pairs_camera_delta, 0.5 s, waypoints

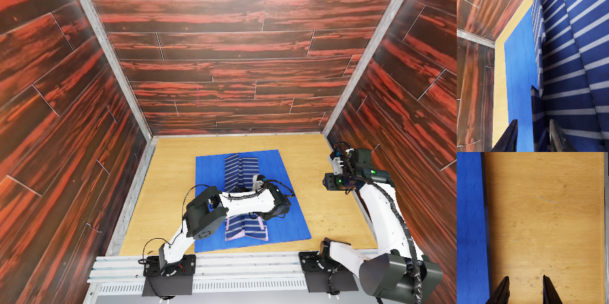R 415 126 763, 0 20 98, 100 -2 1, 33. L 43 178 797, -50 -17 85, 66 56 50, 33. Camera 867, -1 -66 -75

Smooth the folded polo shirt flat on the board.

R: grip=+1 | L: position x=-12 y=-14 z=-38 rotation rx=-2.2 ry=+5.9 rz=-3.0 grip=+1
